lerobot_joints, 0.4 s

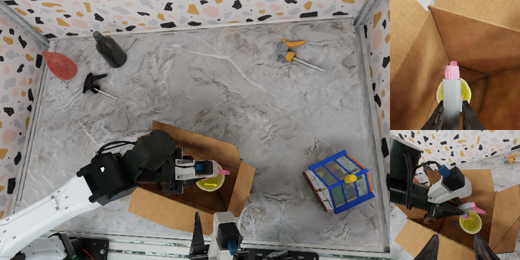R joints 101 56 64 -86 65 100, 123 -140 281, 88 25 -40, 11 -93 -34, 44. L joints -54 102 85 -37 19 27, 224 -102 174, 6 -64 -76, -100 -5 -3, 20. Camera 146 -210 844, 27 18 -95, 4 -98 -17
{"right_j1.pos": 101.0, "right_j2.pos": 56.4, "right_j3.pos": 64.1, "right_j4.pos": -86.4, "right_j5.pos": 65.4, "right_j6.pos": 99.6, "right_grip.pos": 48, "left_j1.pos": -53.7, "left_j2.pos": 102.0, "left_j3.pos": 84.5, "left_j4.pos": -37.1, "left_j5.pos": 19.4, "left_j6.pos": 27.0, "left_grip.pos": 22}

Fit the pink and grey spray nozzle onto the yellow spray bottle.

{"right_j1.pos": 101.0, "right_j2.pos": 56.4, "right_j3.pos": 64.1, "right_j4.pos": -86.4, "right_j5.pos": 65.4, "right_j6.pos": 99.6, "right_grip.pos": 49, "left_j1.pos": -53.8, "left_j2.pos": 102.6, "left_j3.pos": 85.7, "left_j4.pos": -38.2, "left_j5.pos": 19.5, "left_j6.pos": 26.7, "left_grip.pos": 39}
